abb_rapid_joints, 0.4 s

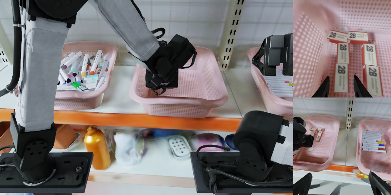R joints 55 8 53 -91 42 36, 108 -271 234, 84 3 -54, 3 -100 -1, 92. L joints -53 114 58 2 -37 -40, 345 -51 27, 76 1 -65, 0 -100 -1, 37. Camera -246 -16 425, 78 2 -62, 1 -100 -2
T_ROB_R: MoveAbsJ [54.7,8.5,52.5,-91.0,42.1,36.4], vmax, fine, tool0;
T_ROB_R: g_MoveTo 91.7;
T_ROB_L: MoveAbsJ [-52.6,114.2,57.5,1.6,-37.2,-39.8], vmax, fine, tool0;
T_ROB_L: g_MoveTo 37.3;

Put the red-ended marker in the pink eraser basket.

T_ROB_R: g_MoveTo 91.8;
T_ROB_L: MoveAbsJ [-54.2,109.0,58.2,-3.2,-39.5,-41.0], vmax, fine, tool0;
T_ROB_L: g_MoveTo 38.3;
